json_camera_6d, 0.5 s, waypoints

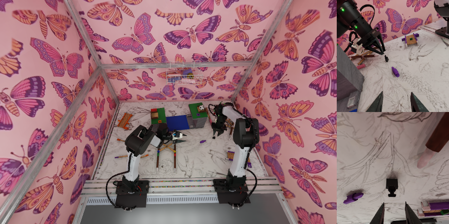R 365 173 926, -4 83 56, 98 15 -15, 28. L 122 190 871, 99 12 4, -10 93 -34, 36. Camera 886, -1 -64 -77
{"right": {"position": [0.365, 0.173, 0.926], "rotation": [0.210, -0.545, 0.812, 0.977, 0.147, -0.154], "gripper": 0.028}, "left": {"position": [0.122, 0.190, 0.871], "rotation": [0.078, -0.332, -0.940, -0.104, 0.935, -0.339], "gripper": 0.036}}

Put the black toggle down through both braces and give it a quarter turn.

{"right": {"position": [0.361, 0.188, 0.938], "rotation": [0.260, -0.551, 0.793, 0.964, 0.190, -0.185], "gripper": 0.029}, "left": {"position": [0.122, 0.190, 0.871], "rotation": [0.078, -0.332, -0.940, -0.104, 0.935, -0.339], "gripper": 0.037}}
